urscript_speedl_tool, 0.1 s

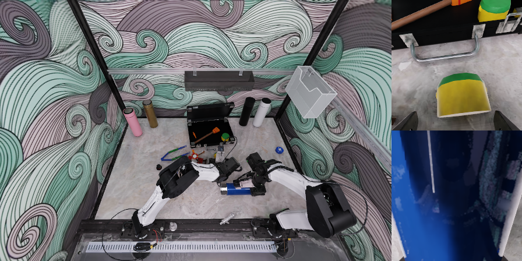R 296 843 313, -1 100 0, -2 0 100, 65. L 128 842 486, 0 58 81, 100 3 -2, 75. Camera 876, 0 76 65, 100 1 0

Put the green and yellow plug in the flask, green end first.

speedl(in_tool([0.000, 0.000, 0.000, 0.00, 0.00, 0.00]), a=5) # right
rq_move(126) # right
speedl(in_tool([-0.007, 0.000, 0.033, 0.00, 0.00, 0.00]), a=5) # left
rq_move(60) # left
